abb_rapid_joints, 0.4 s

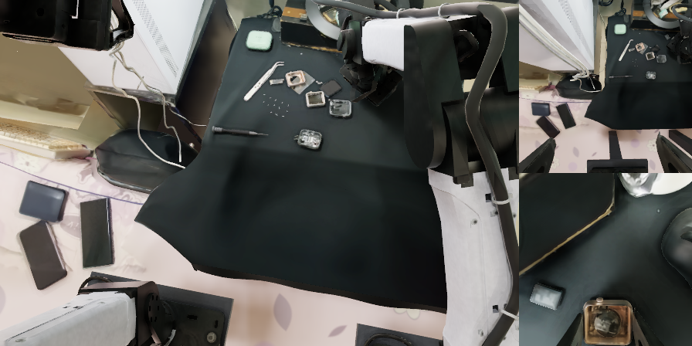R joints 18 150 104 -31 20 55, 511 -90 15, 32 -25 -91, -63 -78 0, 43. L joints 12 77 98 -85 6 12, 269 243 426, 45 -1 -89, -2 -100 0, 92. Camera 60 6 681, 32 15 -94, 18 -98 -9
T_ROB_R: MoveAbsJ [18.5,150.2,104.4,-30.8,20.5,54.9], vmax, fine, tool0;
T_ROB_R: g_MoveTo 43.1;
T_ROB_L: MoveAbsJ [12.3,76.7,97.8,-85.4,6.4,12.3], vmax, fine, tool0;
T_ROB_L: g_MoveTo 91.8;

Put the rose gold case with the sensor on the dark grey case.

T_ROB_R: MoveAbsJ [18.7,141.4,103.7,-34.5,20.6,55.0], vmax, fine, tool0;
T_ROB_R: g_MoveTo 38.4;
